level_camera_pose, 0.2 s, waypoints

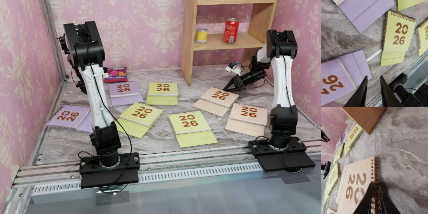R 341 639 1132, -83 55 7, 45 61 65, 16. L -258 549 905, 38 93 -5, 85 -37 -38, 28. Camera 657, 0 55 83, 100 0 0
R585660533417555507545561565016 L436637476538593495585463462028

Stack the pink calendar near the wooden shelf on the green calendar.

R586658533417555504544562565000 L435637476537593495585463462029
